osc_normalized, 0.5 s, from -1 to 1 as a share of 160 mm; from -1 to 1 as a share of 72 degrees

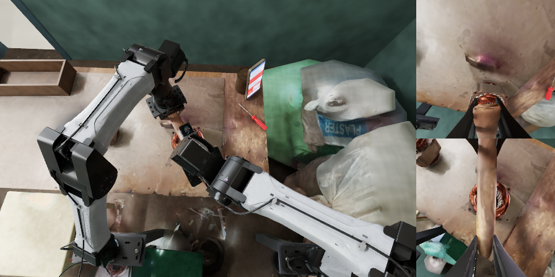R 258 55 127, 42 30 -86, 54 -84 -3, 25. L 407 143 113, 1 -6 -100, 51 -86 6, 32. Camera 105 15 702, 36 2 -93, 5 -100 0

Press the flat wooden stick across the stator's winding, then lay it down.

[-0.051, 0.126, -0.040, -0.002, 0.002, -0.184, 1.00, 0.034, -0.105, -0.043, -0.006, 0.007, -0.171, 1.00]
